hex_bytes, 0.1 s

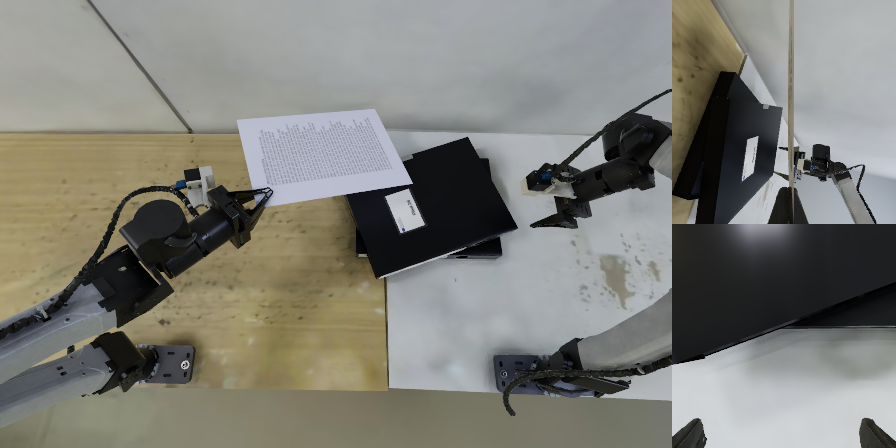R 410 664 270, -47 88 0, 2 1 100, 87. L -129 522 234, 68 28 68, 19 -96 21, 1. Camera 737, -2 95 33, 100 2 0

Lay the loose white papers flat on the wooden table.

80080080080080080013984F8097BB800800800FFF
